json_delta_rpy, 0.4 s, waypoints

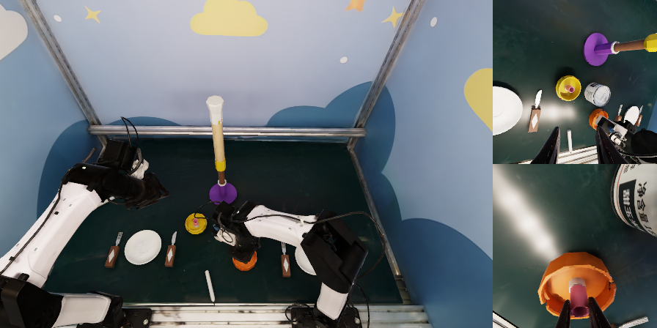R 188 -69 47, 0 -1 -100, 89 -46 0, 17. L 293 185 227, 34 -39 -86, 21 -86 47, 38. Camera -125 -53 885, 64 -2 -77, -1 -100 2

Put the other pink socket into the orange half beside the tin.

{"right": {"position": {"x": -3.0, "y": -1.6, "z": -1.9}, "rotation": {"roll": -0.5, "pitch": 0.0, "yaw": -2.0}, "grip": 0.12}, "left": {"position": {"x": 0.1, "y": 0.2, "z": 0.1}, "rotation": {"roll": 0.1, "pitch": -0.1, "yaw": 0.0}}}
